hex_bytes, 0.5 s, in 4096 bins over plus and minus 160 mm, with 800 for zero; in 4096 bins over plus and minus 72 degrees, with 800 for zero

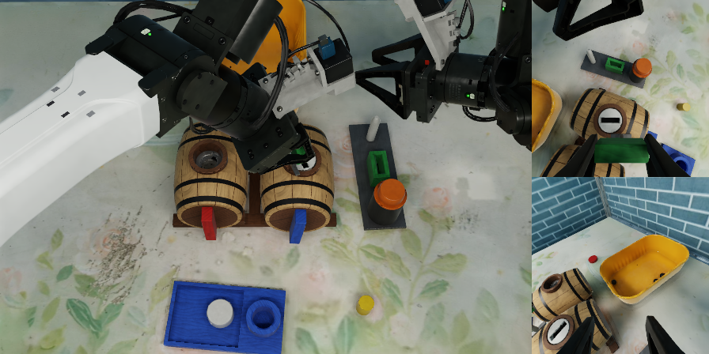R 129 538 432, -82 35 44, 53 20 82, 47. L 33 540 331, 57 81 16, 35 -6 -93, 43. Camera 730, 0 89 46, 100 0 0

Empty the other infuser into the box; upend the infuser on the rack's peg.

7F67FB8058087FF7F87A87F57E27FF8058027F3FFF
